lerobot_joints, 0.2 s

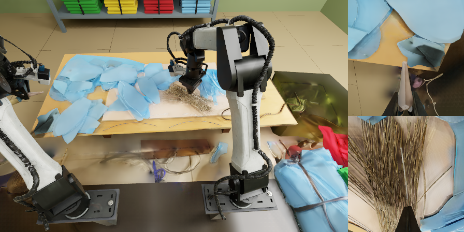R joints 13 129 101 -62 -1 -37, 420 -132 33, 0 1 -100, 76 -65 -1, 1. L joints 34 124 111 -78 0 113, 347 460 115, -1 -1 -100, -98 -19 1, 19. Camera -108 -19 586, 59 -5 -81, -6 -100 2
{"right_j1.pos": 13.1, "right_j2.pos": 128.9, "right_j3.pos": 101.0, "right_j4.pos": -61.9, "right_j5.pos": -0.5, "right_j6.pos": -36.7, "right_grip.pos": 1, "left_j1.pos": 33.7, "left_j2.pos": 123.7, "left_j3.pos": 111.0, "left_j4.pos": -77.9, "left_j5.pos": 0.0, "left_j6.pos": 112.5, "left_grip.pos": 20}

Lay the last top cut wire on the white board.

{"right_j1.pos": 14.8, "right_j2.pos": 125.0, "right_j3.pos": 105.4, "right_j4.pos": -71.2, "right_j5.pos": 0.1, "right_j6.pos": -42.4, "right_grip.pos": 0, "left_j1.pos": 33.7, "left_j2.pos": 123.7, "left_j3.pos": 111.0, "left_j4.pos": -77.9, "left_j5.pos": 0.0, "left_j6.pos": 112.5, "left_grip.pos": 0}
